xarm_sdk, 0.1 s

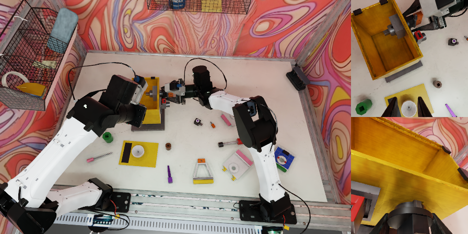R 437 110 100, 1 97 -24, 92 8 39, 46. L 268 173 232, 54 -20 -82, -34 -94 1, 25. Camera -87 24 853, 48 3 -88, 6 -100 0
right.set_servo_cartesian([437.5, 110.5, 99.8, 121.6, -62.7, 150.5])
right.set_gripper_position(425)
left.set_servo_cartesian([268.3, 172.8, 231.9, 179.4, -35.2, -19.6])
left.set_gripper_position(230)

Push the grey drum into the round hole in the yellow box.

right.set_servo_cartesian([438.2, 106.6, 99.7, 121.5, -63.2, 150.6])
right.set_gripper_position(0)
left.set_servo_cartesian([268.4, 173.0, 231.9, 179.5, -35.2, -19.6])
left.set_gripper_position(233)
